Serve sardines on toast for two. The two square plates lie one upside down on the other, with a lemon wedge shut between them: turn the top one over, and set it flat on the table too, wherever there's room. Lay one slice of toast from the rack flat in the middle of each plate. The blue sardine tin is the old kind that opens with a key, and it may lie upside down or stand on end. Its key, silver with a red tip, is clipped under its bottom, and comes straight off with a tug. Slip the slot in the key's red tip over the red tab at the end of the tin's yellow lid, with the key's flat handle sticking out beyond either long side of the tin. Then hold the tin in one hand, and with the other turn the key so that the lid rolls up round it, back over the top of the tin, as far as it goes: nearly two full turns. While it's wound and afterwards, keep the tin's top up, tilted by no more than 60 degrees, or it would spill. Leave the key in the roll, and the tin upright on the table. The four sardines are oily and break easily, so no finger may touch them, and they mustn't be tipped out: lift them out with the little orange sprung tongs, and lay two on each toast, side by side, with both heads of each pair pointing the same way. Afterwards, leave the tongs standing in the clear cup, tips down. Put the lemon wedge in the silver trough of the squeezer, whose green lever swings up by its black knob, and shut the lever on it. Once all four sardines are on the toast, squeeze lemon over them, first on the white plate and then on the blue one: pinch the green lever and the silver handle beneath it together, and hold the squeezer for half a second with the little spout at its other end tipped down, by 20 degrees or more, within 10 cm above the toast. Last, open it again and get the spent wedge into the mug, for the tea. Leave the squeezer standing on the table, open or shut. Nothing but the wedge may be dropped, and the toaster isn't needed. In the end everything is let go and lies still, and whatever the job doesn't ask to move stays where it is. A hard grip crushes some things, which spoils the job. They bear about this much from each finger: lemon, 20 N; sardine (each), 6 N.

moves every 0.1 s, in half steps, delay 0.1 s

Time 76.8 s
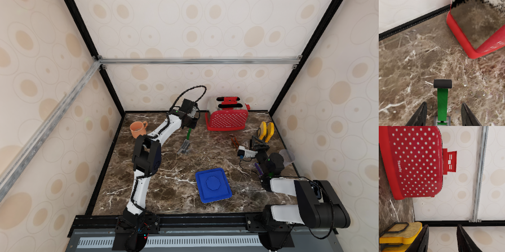C550 R583674375485499599503400500035 L505687406525582551590500457045

L510480311468464506508
L508498310464458506512
L500520311458454509508
L498530314455450512513
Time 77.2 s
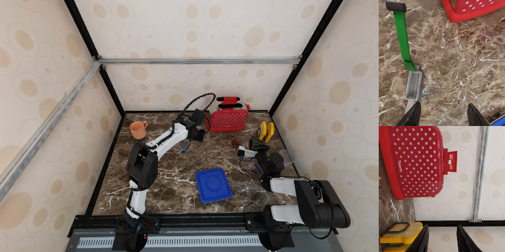C550 R583674375485500599503400500035 L513685376518590539595495468061

L499530315455448514509
L513528317455446512514
L521528319453444512510
L543534335453442510520
